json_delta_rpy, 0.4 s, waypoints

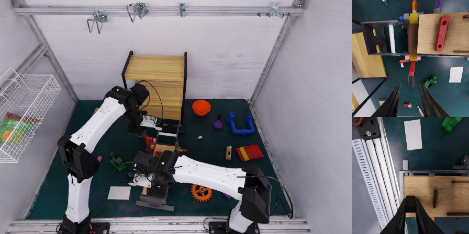R 119 13 140, 2 24 -97, 99 -16 -1, 19. L 365 76 198, 9 -19 -98, -98 17 -12, 39. Camera -139 -67 873, 66 0 -75, -1 -100 0

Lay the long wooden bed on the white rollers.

{"right": {"position": {"x": -0.2, "y": 6.0, "z": 2.2}, "rotation": {"roll": 0.8, "pitch": -1.2, "yaw": 1.0}, "grip": 0.00}, "left": {"position": {"x": 0.1, "y": -0.1, "z": -0.2}}}
